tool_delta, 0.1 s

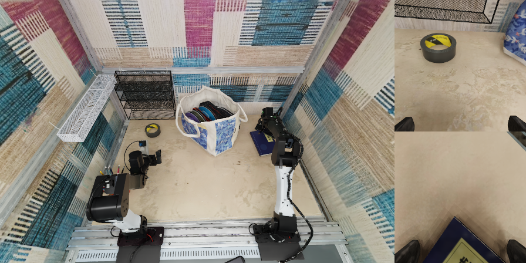R 472 864 740, 36 84 41, 77 -2 -64, 93. L -263 790 528, 9 39 91, 99 -12 -5, 97. Camera 879, 0 76 65, 100 0 0

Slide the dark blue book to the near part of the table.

R492492505503496495499 L500500500
